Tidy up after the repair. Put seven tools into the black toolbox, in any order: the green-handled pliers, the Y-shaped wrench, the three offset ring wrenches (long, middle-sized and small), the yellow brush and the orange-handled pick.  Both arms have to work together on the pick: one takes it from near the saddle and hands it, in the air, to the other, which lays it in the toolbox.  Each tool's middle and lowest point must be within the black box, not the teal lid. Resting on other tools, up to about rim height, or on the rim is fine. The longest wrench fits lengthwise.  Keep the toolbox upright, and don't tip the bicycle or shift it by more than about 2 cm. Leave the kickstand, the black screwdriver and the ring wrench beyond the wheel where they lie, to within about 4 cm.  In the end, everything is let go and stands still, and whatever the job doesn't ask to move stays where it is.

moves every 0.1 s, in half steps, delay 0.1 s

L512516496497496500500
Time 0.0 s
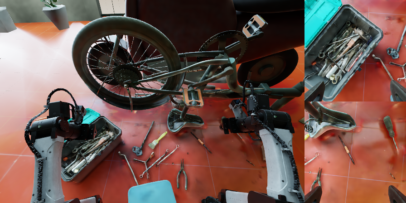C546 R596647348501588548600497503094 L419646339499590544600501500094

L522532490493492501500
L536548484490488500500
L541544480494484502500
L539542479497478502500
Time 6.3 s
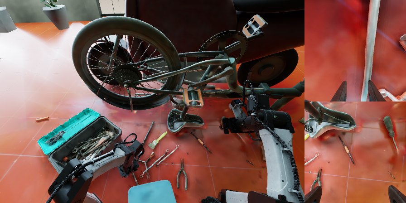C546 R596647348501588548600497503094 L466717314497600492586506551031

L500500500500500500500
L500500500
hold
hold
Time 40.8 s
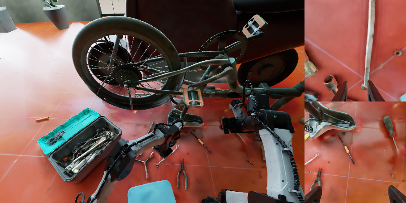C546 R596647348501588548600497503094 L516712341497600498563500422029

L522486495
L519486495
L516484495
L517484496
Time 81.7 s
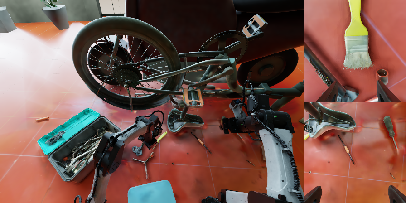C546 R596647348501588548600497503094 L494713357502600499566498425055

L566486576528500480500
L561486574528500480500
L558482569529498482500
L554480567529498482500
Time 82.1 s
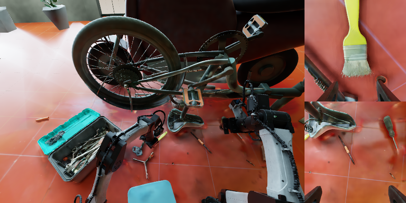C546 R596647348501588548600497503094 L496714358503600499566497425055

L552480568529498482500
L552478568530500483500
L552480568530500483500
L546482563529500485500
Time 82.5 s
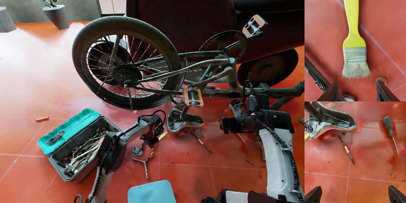C546 R596647348501588548600497503094 L498713360504600500566497425055

L538486557524500486500
L529492549521498488500
L522494544520498489500
L517494535517498492500
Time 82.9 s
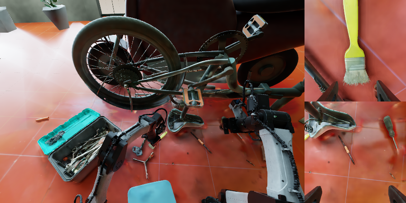C546 R596647348501588548600497503094 L501713363508600505566499425055

L513496526513500494500
L507496518507500497500
L503498510
hold
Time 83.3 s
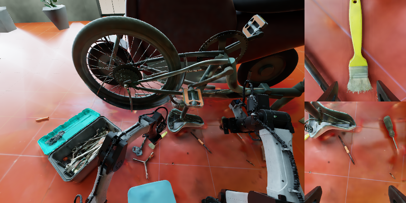C546 R596647348501588548600497503094 L503712366510599510566501425055

hold
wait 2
L499506498497498502500
L499512496495496507500
L498512494495496507500
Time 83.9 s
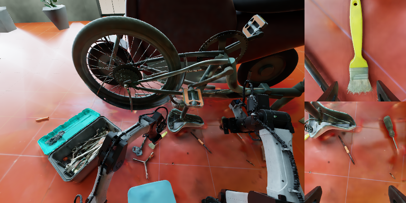C546 R596647348501588548600497503094 L503713367510599511566501425055

L494514489492496509500
L495514484489494509500
L495512484489496509500
L493516478489496509500
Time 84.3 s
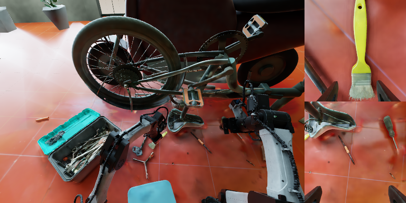C546 R596647348501588548600497503094 L504714368509599510568502426055

L491518476491498507500
L493518478492498506500
L493522478492500506500
L493528478492500506500
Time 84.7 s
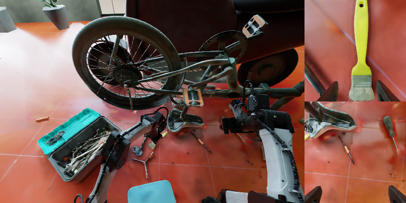C546 R596647348501588548600497503094 L504715368508599510568502427055

L491532476492500506500
L491536476492500506500
L493538478492500506500
L495534481494500505500
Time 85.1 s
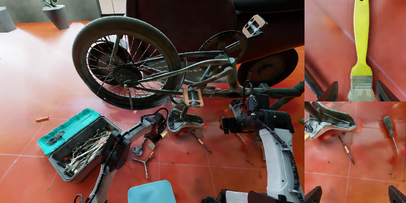C546 R596647348501588548600497503094 L503718367507599508568501427055

L495534481495500504500
L495534481495500504500
L496534483495500504500
L498532484
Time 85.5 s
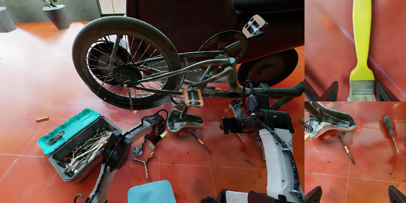C546 R596647348501588548600497503094 L503720367506599508568501427055

L498534484494500502500
L495534481494500502500
L495536481493500503500
L500500500500500500500
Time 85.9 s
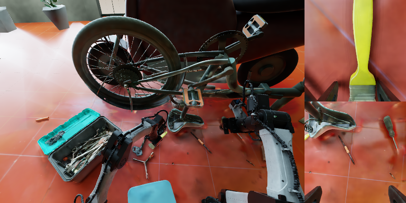C546 R596647348501588548600497503094 L503722367506599508568502427055

hold
L500500500
L502500499
L500500497500500500460
L500500497500500500460
L500500497500500500463
L500500497500500500470
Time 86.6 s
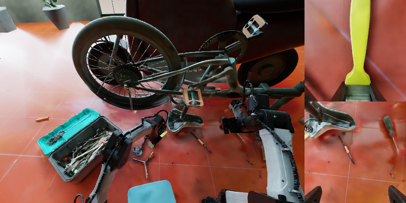C546 R596647348501588548600497503094 L503721367507599509568502427031

L500500497498500501470
L499500496498500501470
L491482492
L483462488
L465444479501498502490
L449428472504498502490
L434414463506498501490
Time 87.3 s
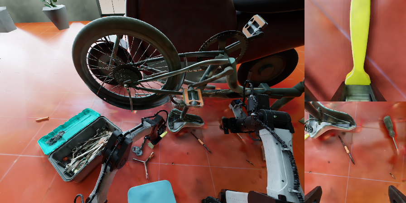C546 R596647348501588548600497503094 L501720365506600508568502427031

L428406468510498500490
L421414471508498501490
L418428471507498502490
L422440470505500503490
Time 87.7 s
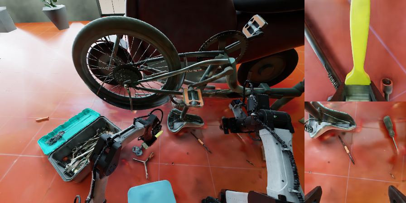C546 R596647348501588548600497503094 L491708361507599513571504429031

L429450469
L440454473502502503490
L451462477
L457466478
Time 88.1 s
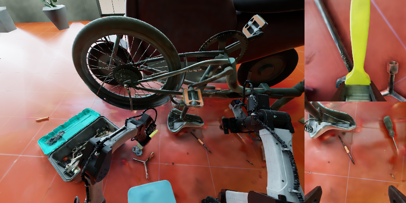C546 R596647348501588548600497503094 L484704359506599515571506430031

L460470478501502504490
L461470477
L461470477
L463468479
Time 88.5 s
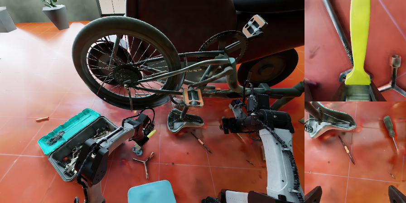C546 R596647348501588548600497503094 L482703358506599515571507430031

L463470479
L463472479
L468474479
L475478482
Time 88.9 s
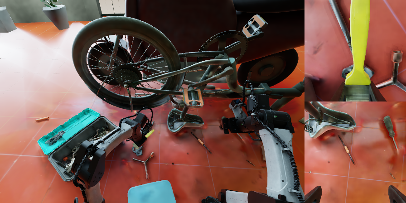C546 R596647348501588548600497503094 L479701357506599515571507430031

L478480482
L481480482
L481480482
L479480483
L483482485
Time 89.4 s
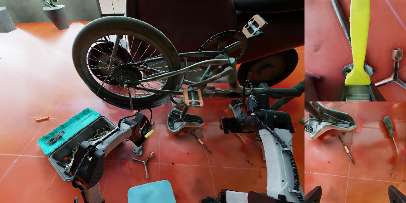C546 R596647348501588548600497503094 L478700356505599515571507430031

L488490492
L493500495
L498504497
L499504498
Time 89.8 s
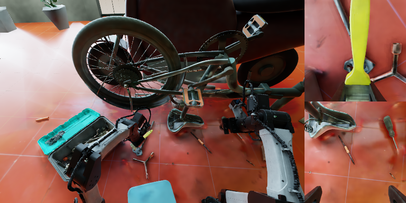C546 R596647348501588548600497503094 L477698355505599515570507429031

hold
hold
L482492497503498500490
L464482490
L443468487
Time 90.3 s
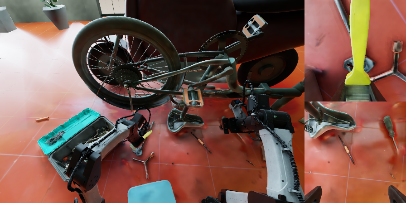C546 R596647348501588548600497503094 L474699354504599514571507430031

L435454486506498501490
L429454482
L427460479501500502490
L425468480
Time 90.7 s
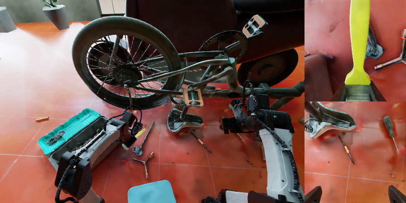C546 R596647348501588548600497503094 L461690352503598518573510433031

L424470482497502502490
L425472483
L428474483494504499490
L429476488495504497490
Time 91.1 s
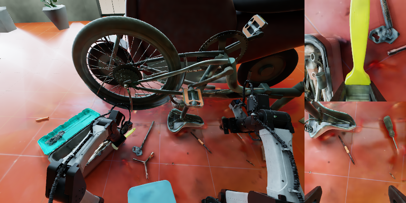C546 R596647348501588548600497503094 L448687350500598518575512435031

L431476491496504495490
L433476497498506494490
L435472506499508493490
L436474513501508492490
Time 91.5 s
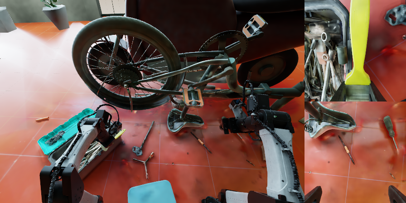C546 R596647348501588548600497503094 L433686348498599513577510436031

L435480518501508492490
L438498519498508491490
L438512521494508489490
L438524524494508489490
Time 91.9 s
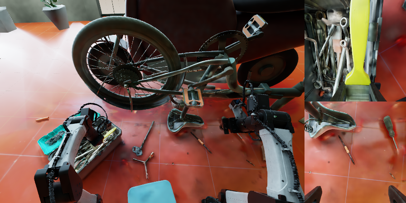C546 R596647348501588548600497503094 L419684349499599514577510437031

L437526527496506488490
L440532530498506488490
L442534536500506490490
L444542539500506490490
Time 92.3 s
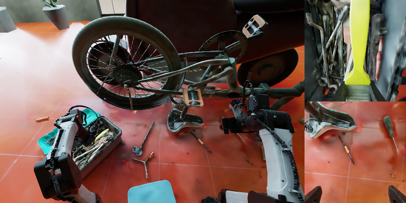C546 R596647348501588548600497503094 L405690350501600507578504438031

L444548545504506492490
L445554546507504492490
L453554547508504494490
L465542546509504493490
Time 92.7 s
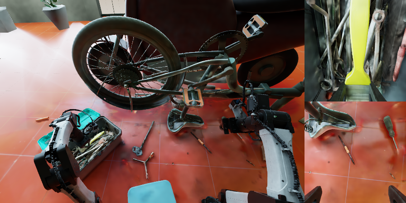C546 R596647348501588548600497503094 L397697351503600504579500438031

L477538544511504494490
L482536542511504494490
L486536540511504494490
L490538536508502494490
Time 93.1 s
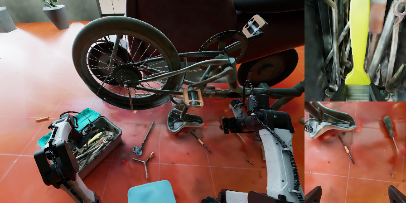C546 R596647348501588548600497503094 L393702353503600506578501438031

L492536532508502494490
L497536528505502493490
L500536523505502493490
L503540520504500492490
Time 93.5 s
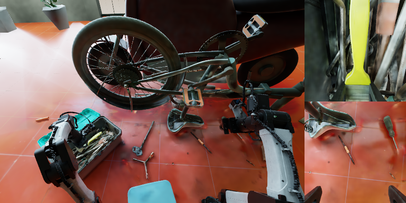C546 R596647348501588548600497503094 L392704355502600507578503437031

L504542517503500490490
L505540516503500490490
L507534515503500490490
L508528514503502490490
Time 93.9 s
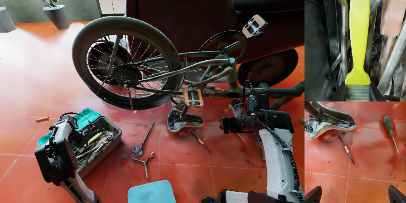C546 R596647348501588548600497503094 L391706355502600507578503437031

L508524517504502492517
L507524515503502490517
L508524514501500492515
L509522511501500492500
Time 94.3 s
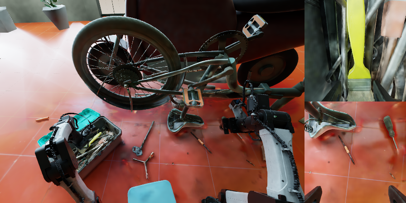C546 R596647348501588548600497503094 L392708356504600507578501437046

L505512509
L503502507
hold
hold
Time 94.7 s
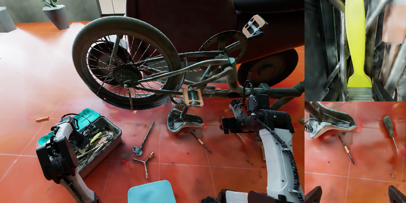C546 R596647348501588548600497503094 L392709357506599509578501437046

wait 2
L504472499
L510446497
L533416494498500501500
L554394488
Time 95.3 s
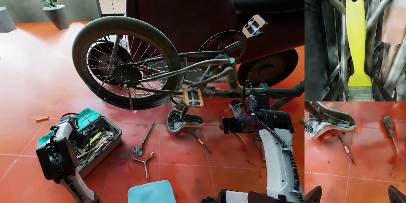C546 R596647348501588548600497503094 L392707358507599508578500437046

L572392478497500502500
L583392472
L582406468497498505500
L578418466494496505500
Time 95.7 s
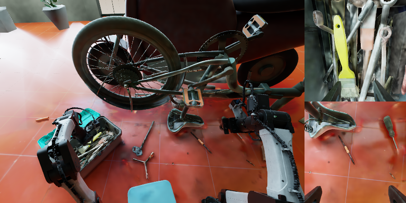C546 R596647348501588548600497503094 L404695357507599508576500435046

L578428466492496506500
L577432464493494508500
L577436462496494508500
L576440460497494510500
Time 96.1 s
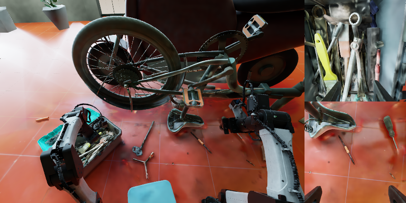C546 R596647348501588548600497503094 L419689355507600506575498433046

L577450459497494510496
L578464456495492509500
L578478453493492511495
L574488451493492511500
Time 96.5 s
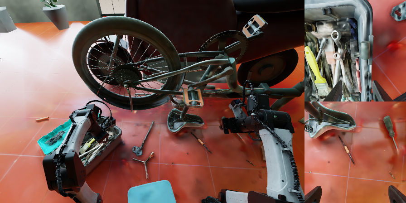C546 R596647348501588548600497503094 L431685353506600505574499432042

L571494451493492511500
L568496456496492511500
L566502460499490511500
L565504463500490510500
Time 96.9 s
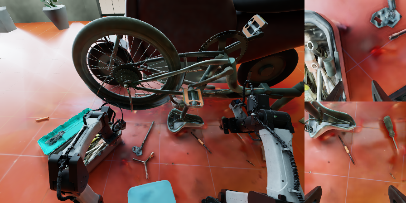C546 R596647348501588548600497503094 L445688348504600500573497431041

L564508472505490509495
L563510480507492509495
L563514486509492508495
L562518488509492508500
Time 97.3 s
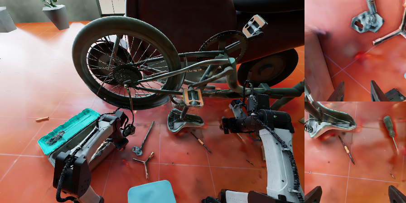C546 R596647348501588548600497503094 L458692343502600497572496431036

L562526491509492508500
L562534491507492509500
L562544491505492509500
L562546494505492509500
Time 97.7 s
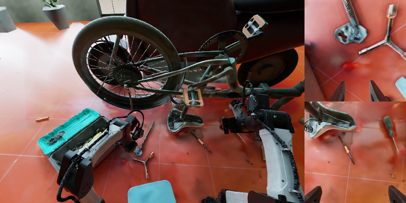C546 R596647348501588548600497503094 L471697340501600497572498431035

L562546494505492509500
L560546495506492508500
L540530499506492508500
L534528501506492508500
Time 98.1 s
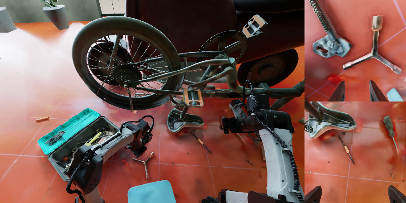C546 R596647348501588548600497503094 L481704338500600495572497431035

L530524502508494507500
L534524501508496507500
L528516503508496507500
L522512505508496507500
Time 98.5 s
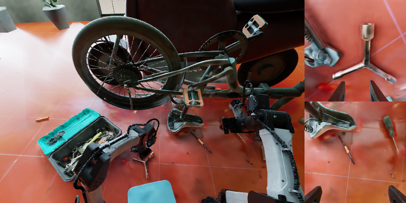C546 R596647348501588548600497503094 L486709336498600494573497432035

L517508509509496505500
L519504511511496504500
L520502512510498503500
L519502511508498504500
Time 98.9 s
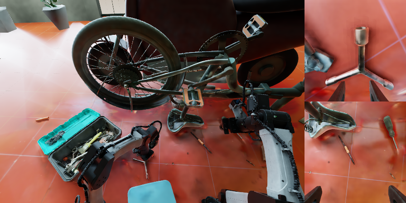C546 R596647348501588548600497503094 L488711335498600494573498432035

L519502511508498504500
L522500511510498503500
L520496512510498503500
L514494514511498501500
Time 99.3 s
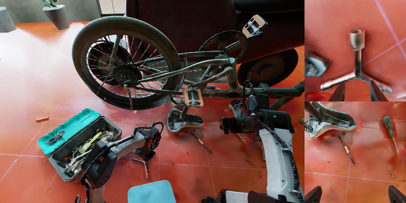C546 R596647348501588548600497503094 L490713335497600493573498432035

L510490515512498503500
L507490515511498504500
L507490512510500503500
L506490513510500503500
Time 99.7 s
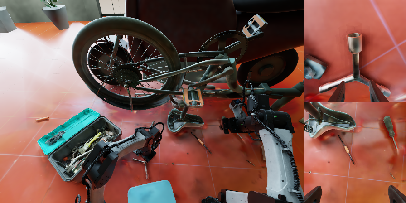C546 R596647348501588548600497503094 L491713335497600494574498433035

L504490512508500504500
L502492509507500502500
L501496504
L498500501
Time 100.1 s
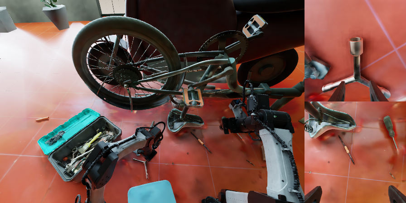C546 R596647348501588548600497503094 L491712337496600498574502432035

hold
hold
L499506498
L499512498500504500500
L499512498
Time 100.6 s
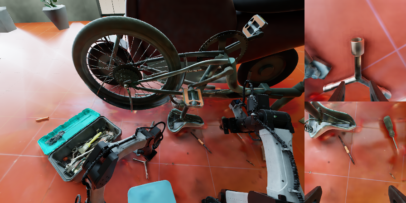C546 R596647348501588548600497503094 L492712337496600499574502432035

L496518498498508501500
L493524495497510502500
L492524493497510502500
L491530492495510504500
